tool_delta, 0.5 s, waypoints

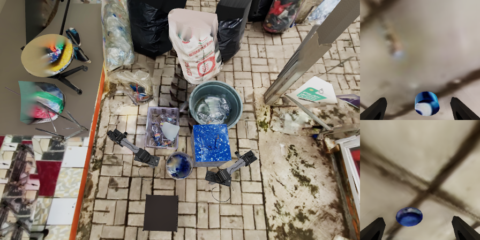R 644 2188 361, 4 100 3, 84 -5 54, 91. L -632 2144 562, -1 100 1, 81 1 -59, 88. Camera 1748, 0 93 36, 100 0 0

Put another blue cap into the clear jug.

R502496510502500500499 L500499500499500500501
